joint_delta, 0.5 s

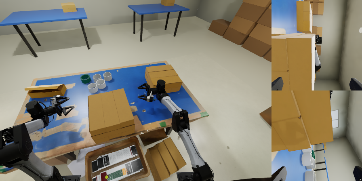R joints 15 166 150 14 -82 -82, 562 -77 165, -12 99 0, 19 3 98, 94. L joints 24 104 55 43 84 -84, 418 406 219, 51 -86 -2, 0 -2 100, 94. Camera -64 -18 861, 68 -3 -73, -3 -100 2

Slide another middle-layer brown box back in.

R492473490525500532501 L507482499494497488501
